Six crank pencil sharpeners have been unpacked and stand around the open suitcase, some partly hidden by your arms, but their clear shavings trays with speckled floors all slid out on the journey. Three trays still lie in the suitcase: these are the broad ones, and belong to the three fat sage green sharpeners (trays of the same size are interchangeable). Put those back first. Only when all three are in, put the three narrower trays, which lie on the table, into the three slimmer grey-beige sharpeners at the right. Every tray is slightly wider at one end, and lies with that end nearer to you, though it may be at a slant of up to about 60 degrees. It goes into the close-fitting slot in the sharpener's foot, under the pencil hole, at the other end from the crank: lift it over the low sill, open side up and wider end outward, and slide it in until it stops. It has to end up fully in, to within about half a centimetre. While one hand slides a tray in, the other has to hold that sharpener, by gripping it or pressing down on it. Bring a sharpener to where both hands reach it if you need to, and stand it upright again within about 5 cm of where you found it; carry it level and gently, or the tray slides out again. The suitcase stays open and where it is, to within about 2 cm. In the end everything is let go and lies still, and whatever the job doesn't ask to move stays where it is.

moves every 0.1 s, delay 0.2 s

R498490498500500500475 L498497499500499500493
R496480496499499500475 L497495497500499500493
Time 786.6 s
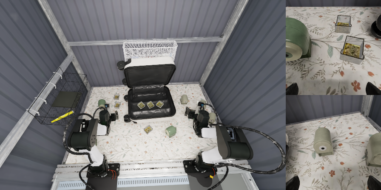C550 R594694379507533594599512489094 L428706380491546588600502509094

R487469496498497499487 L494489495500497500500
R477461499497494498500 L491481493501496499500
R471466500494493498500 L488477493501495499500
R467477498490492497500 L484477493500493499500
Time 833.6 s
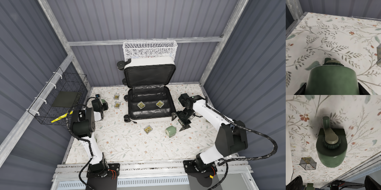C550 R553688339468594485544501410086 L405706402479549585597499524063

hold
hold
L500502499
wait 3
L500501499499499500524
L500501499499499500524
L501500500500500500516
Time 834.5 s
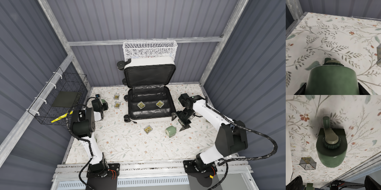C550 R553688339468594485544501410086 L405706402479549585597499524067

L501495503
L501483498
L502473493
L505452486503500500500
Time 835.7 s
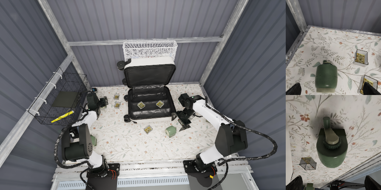C550 R553688339468594485544501410086 L413676391483550585598498521086

L546461488498511499500
L543469489498510499500
L528476491499507499500
L530474493501507500500
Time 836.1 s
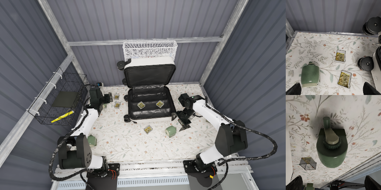C550 R553688339468594485544501410086 L427664389494553584600497509086

L535473494503508499500
L543471495504510499500
L533470497505508499500
L531472498505507499500
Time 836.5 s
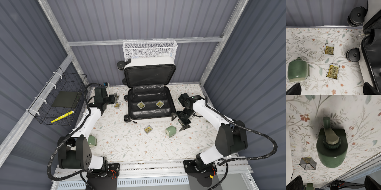C550 R553688339468594485544501410086 L438665387502559581600497500086

L534477498505508499500
L541481498504510499500
L533481500504508499500
L531485502504508499500
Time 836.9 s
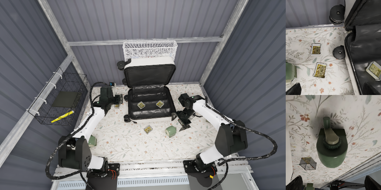C550 R553688339468594485544501410086 L450664386510559580600496491086

L534490503503508499500
L542495503502510499500
L535490503503508498500
L533489505504508498500
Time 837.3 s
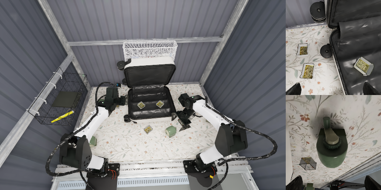C550 R553688339468594485544501410086 L460666385517561577598496482086

L535488506505508497500
L543492506505510497500
L536489506505508497500
L535489508506508497500
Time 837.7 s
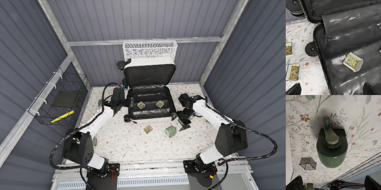C550 R553688339468594485544501410086 L470671384523565573596496473086

L537488509506508497500
L544491509506510496500
L537488508506508496500
L536490508506508496500
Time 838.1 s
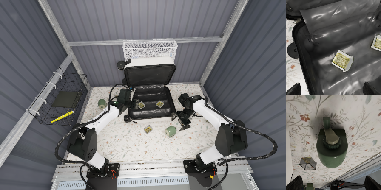C550 R553688339468594485544501410086 L480676384528567569594496466086

L538490509506509496500
L545494510506510496500
L538491508506509496500
L537492508506509496500
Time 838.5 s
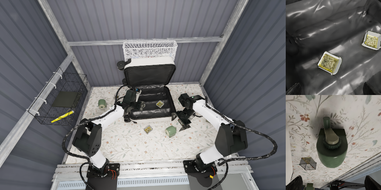C550 R553688339468594485544501410086 L489681384533568565591496459086

L539492509506509496500
L546496510506510496500
L538493507506509496500
L537495507506509496500
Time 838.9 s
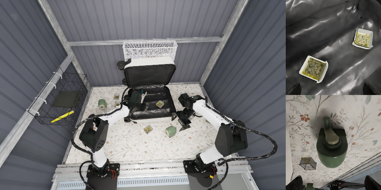C550 R553688339468594485544501410086 L499687384538569561588494452086

L536494509506509496500
L540495510506509496500
L539496508505509497500
L529489506506507496500
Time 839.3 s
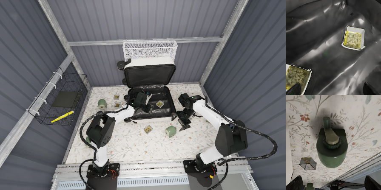C550 R553688339468594485544501410086 L508693385542570557584494446086

L524486508506506496500
L521485509506505496500
L523487510506505496500
L522489508506506496500
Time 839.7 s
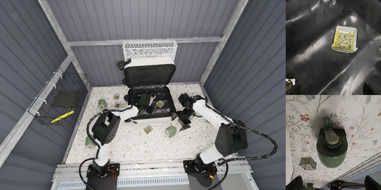C550 R553688339468594485544501410086 L514697385544571555582493443086

L521488506506505496500
L520486507506505496500
L520485508506505496500
L521485508506505496500
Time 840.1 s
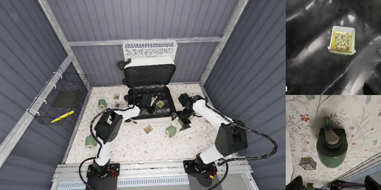C550 R553688339468594485544501410086 L516699385545571553580493441086

L519485507506504496500
L517484506506504496500
L514482506506504496500
L513481507506503496500
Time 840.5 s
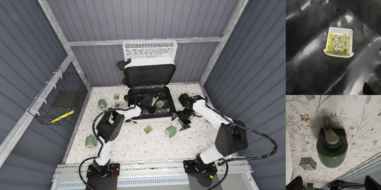C550 R553688339468594485544501410086 L519701386546571553579493440086

L513481507506503496500
L513481507506503496500
L511483506505503497500
L508489503503502498500
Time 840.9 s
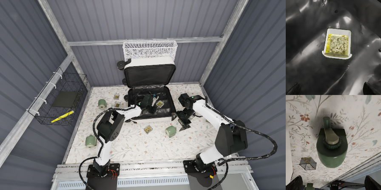C550 R553688339468593485544501410086 L519700386547571553579493439086

L503496501
hold
hold
hold
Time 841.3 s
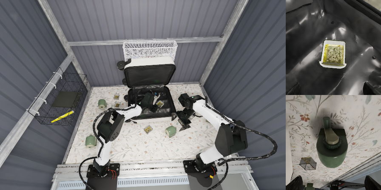C550 R553688339468593485544501410086 L522696388550567555577494437086

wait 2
R495513499 L504508504501504498493
R492523498 L508514507502507496493
R490530498 L510517510502509495486
R490522500 L507512507502507496489
R490517503 L505505509502504496494
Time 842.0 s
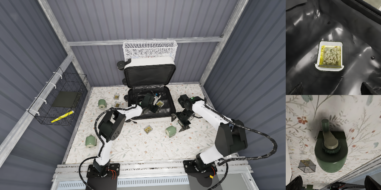C550 R553691339468593485544501410086 L524698388553566554575493434080

R491515502 L505500511503501497500
R492517499 L506502511503501497500
R493516499 L505504510
R494513500 L503504508
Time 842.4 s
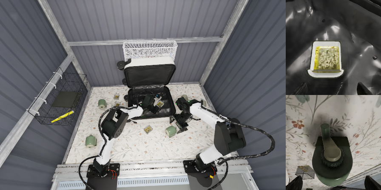C550 R551698339468594485544501410086 L527703389558564550571491430069

R494511500 L503502508
R494511499 L503501508
R494511498 L503501508
R494511497 L502502507
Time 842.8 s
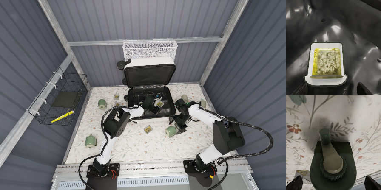C550 R550701339468594486544501410086 L528706391559563550570491429069

R495507498 L501501505
R496505498 L500499504
R496503498 L500497504
R497502497 L500496504
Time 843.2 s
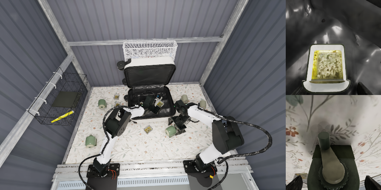C550 R549704339468594486544502410086 L529707392559563551570491429069

R497502496 L500497503
R497502496 L499499502
R497502497 L498500502
R498501499 L498501501
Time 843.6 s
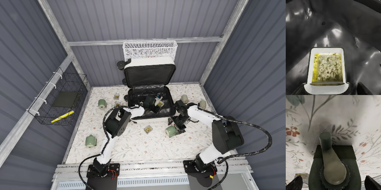C550 R549704339468594486544502410086 L530706393559562551570491429069

L498501501
hold
hold
hold
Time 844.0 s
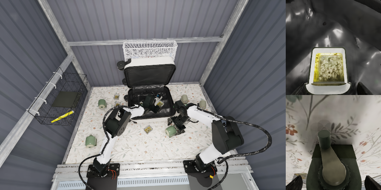C550 R548704338468594486544502410086 L529706393559562551570491429069

R500500499500500500493 L499501501500500500493
R500500499500500500493 L497501503500500500493
R500500499500500500486 L497501503500500500486
R500499500501500500486 L498500502500500500486
R501497500501500500486 L496490500500500501486
R501494499501500500486 L494480497500500501486
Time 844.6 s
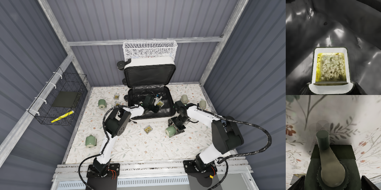C550 R548705338468594485544501410071 L529707394559562551570491429056

R502489496500500500486 L487468492499501501493
R503485493500499500486 L480457486499502501493
R504480490500499500493 L475447482500502501493
R504478495502497500493 L472447475501503501490
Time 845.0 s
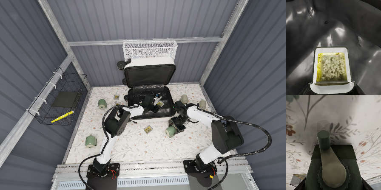C550 R548705338468594485544501410062 L528706393559563550570491429054

R504478499502496500493 L471457469499504502490
R504479504502494501490 L469469465497505503490
R502483508503495501490 L468476463496505504490
R501489509503496501490 L467477460497505504490
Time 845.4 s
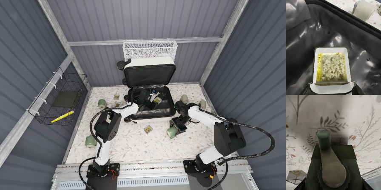C550 R549701335469593483545499411062 L520689389561561551568493427054

R500494509502497500490 L468476459497506503490
R500495508 L469477457498506503490
R500494507 L469480456498506502490
R501493506 L469485454497506503490
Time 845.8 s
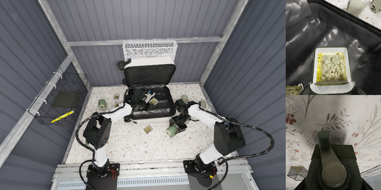C550 R549699336469593483549500413062 L511681381561562548566494425054

R502493506 L471489451497506503490
R502493506 L472492450497506503490
R502493506 L472495448497506503490
R501495504 L474499447497506503490
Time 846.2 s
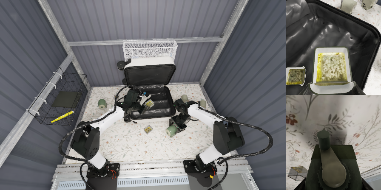C550 R549699337469593483549500413062 L503674370563563546562495422054

R502498502 L476503447497506503490
R502499501 L478507446496506503490
R502499501 L482513445496506502490
L487518445496506502490
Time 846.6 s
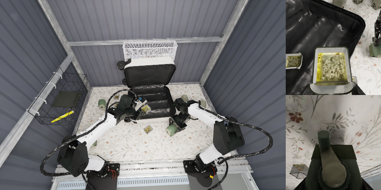C550 R548698338469593484550502413062 L497671358564563544559497419054

L489522444496506502490
L497526447497505502490
L502530451497504502490
L504532457498502502490
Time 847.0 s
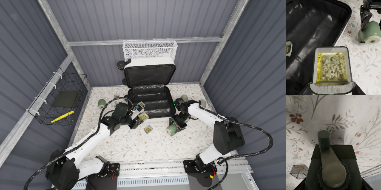C550 R549698338469594484550501413062 L492674342566563540554497416054

L509533467499500501490
L513532475501498500490
L518531480502498499490
L522531488502497499490
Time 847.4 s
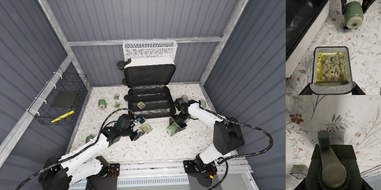C550 R549698338469594484550501413062 L495683328567566534548496412054

L525531494502496499490
L527530497502495498490
L529527500503495497490
L529523504503495496490
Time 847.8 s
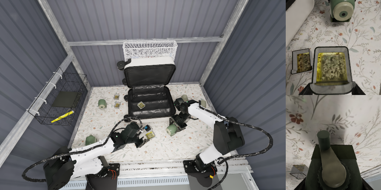C550 R549698338469594484550501413062 L504695321567568531544497410054

L527518507504495496490
L523512507504495495490
L515502505504495495490
L514497507503496495490
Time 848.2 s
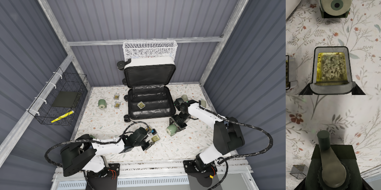C550 R549698338469594484550501413062 L513706321566569531545498411054

L514497507502496496490
L514500506502497497490
L512501505502498498490
L510499504502498497490
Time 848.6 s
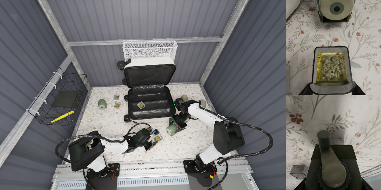C550 R549698338469594484550501413062 L517708322567567533546498411054

L510498504501498497490
L510498504501498498490
L511498503501498498490
L508498502501498498490
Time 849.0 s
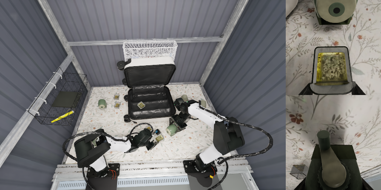C550 R549698338469594484550501413062 L519710323567566534546498411054

L505498501
L502497500
L502497500
L501497500
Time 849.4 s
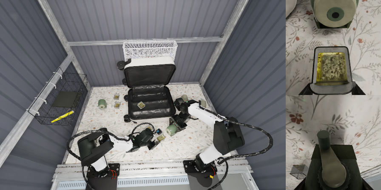C550 R549698338469594484550501413062 L522710324568565534546498411054

L501497500
L500497500
L500498500
L500498501
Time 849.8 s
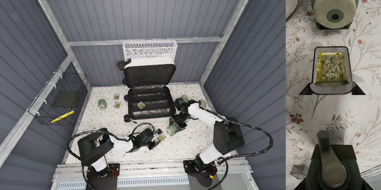C550 R549698338469594484550501413062 L522710324568565535547498412054

L500498501
hold
hold
hold
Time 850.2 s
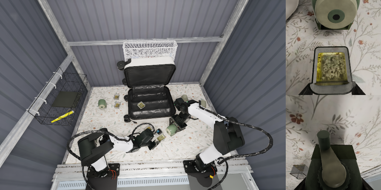C550 R549698338469594484550501413062 L522710324567565536548498412054

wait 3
R498500503 L503501502502500497490
R497499506 L507504504503500495490
R497499506 L510505505503500495490
R498501504 L509509505
R499504500 L508508504
R499504500 L509504505
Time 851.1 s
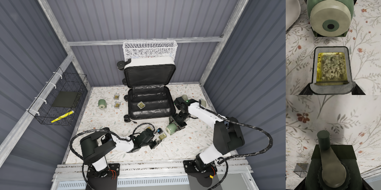C550 R548697339468594486550504413062 L525709326571560537548498412054

R499504500 L510502506501500499490
R499504500 L509504505
R499503499 L507506504
L507506504
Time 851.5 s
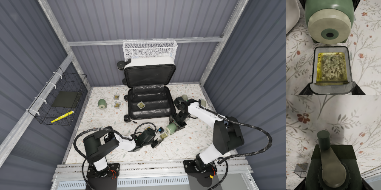C550 R548697340469594485550503413062 L528708327572558538548498412054

L504506503
L502507501
L501507500
L500507500
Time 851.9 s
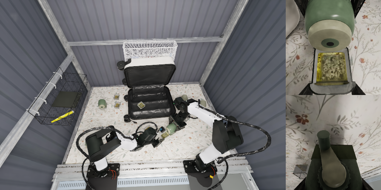C550 R548698340469594484550502413062 L530708328572558538548499412054

L501506500
L500507500
L500506500
L499505500
L499503500
L500501500
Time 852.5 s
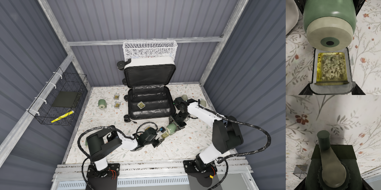C550 R548698340469594484549502413062 L530710328571559538548499412054

hold
L500497500
L500494500
L500492500
L499490500
L498488499
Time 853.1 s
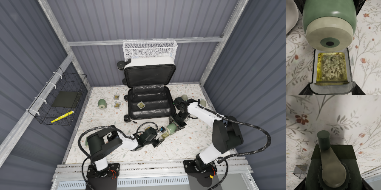C550 R548698340469594484549502413062 L530709329571559538548499412054

L498485499
L498485499
L499488499
L499490500
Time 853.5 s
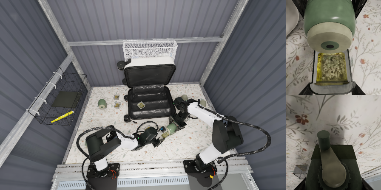C550 R548698340469594484549502413062 L530708329571559538548499412054

L500491500
R501500500501499500490 L501491500
R501500499502499501490 L502492501
R501500499503499501490 L504493502
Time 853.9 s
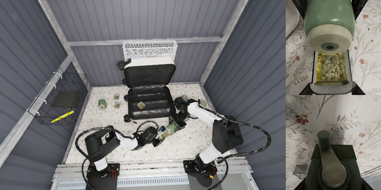C550 R548698340469594484549502413062 L530708329570560538548499412054

R500500499503499501490 L505493503
L507495503
R500500499499499499490 L509495505
R500500500496499497490 L511497505
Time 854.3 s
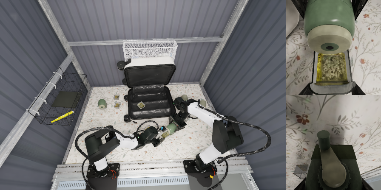C550 R548698340469594485549502413062 L530708329570561538548499412054

R501500500496500497490 L512498506501500499490
R501500499496500498490 L511500506500500500490
R500500497498500500490 L512499505
R499499495499499501490 L512499505
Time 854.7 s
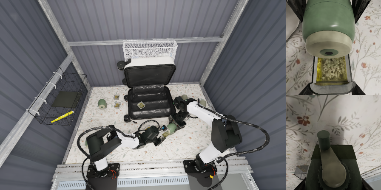C550 R549698341470594484550500413062 L532708330569561538549499413054

R497499495 L510498504
R495498493498500503490 L510498504
R494498492499500504490 L512497505
R494498492499500505490 L512497505
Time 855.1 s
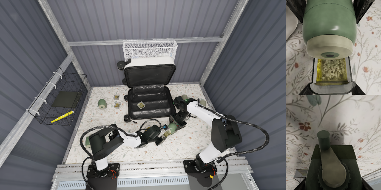C550 R550698341473595485550500413062 L534708331569562538549499413054

R493497492498500505490 L513495506
R494496493498500505490 L513495506
R497497495 L511498504
R499498496 L511498504
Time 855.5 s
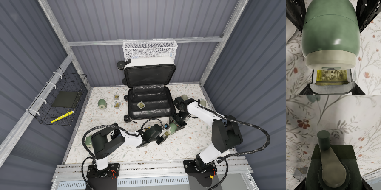C550 R549698340471594484550501413062 L536708332569562538549499413054

R500499498 L510499504
L510500504
L510500504
L511500504
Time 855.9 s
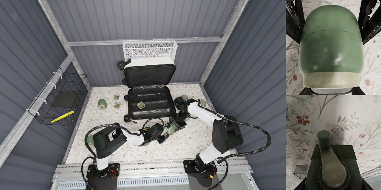C550 R549698340469594484550502413062 L539707334569561538549499413054

L508500503
L506500502
L504500501
L504500501
